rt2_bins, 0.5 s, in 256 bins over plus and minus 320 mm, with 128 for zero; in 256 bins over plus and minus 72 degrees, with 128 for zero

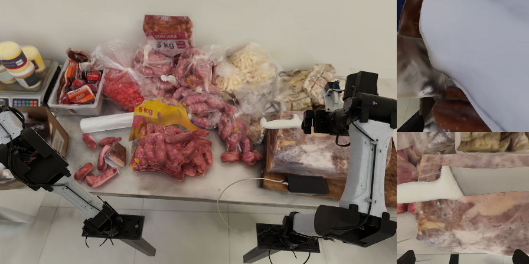R 275 -355 306, 43 0 -90, -1 -100 0, 94. L 171 645 135, -23 31 -92, 93 36 -11, 74. Camera -159 -8 914, 54 4 -84, 6 -100 0

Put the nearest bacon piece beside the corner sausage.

0 128 128 128 128 128 128 1 126 129 124 127 128 128 57
